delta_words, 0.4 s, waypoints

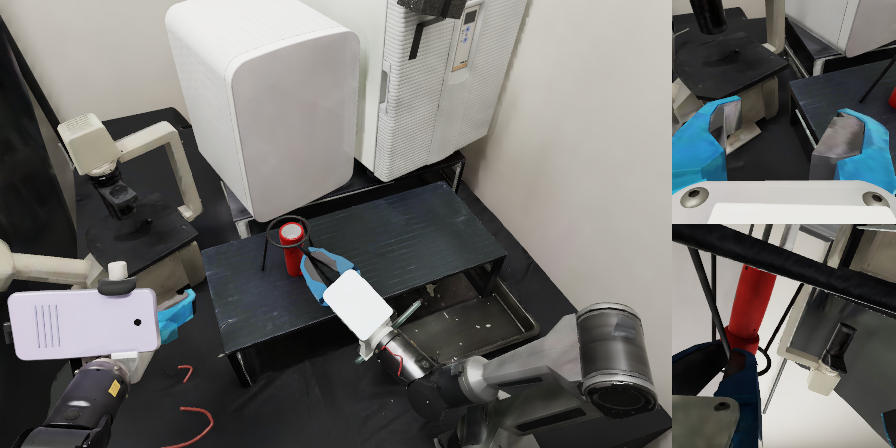R -46 597 484, -66 -2 75, -71 36 -61, 5. L -280 569 384, -5 40 91, 100 0 6, 70. Camera 839, 0 73 69, 100 0 0

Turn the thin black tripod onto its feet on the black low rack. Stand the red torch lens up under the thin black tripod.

R right 4 down 4 away 3 tipnear 1 cw 1 close 5 L right 0 tipaway 0 open 1
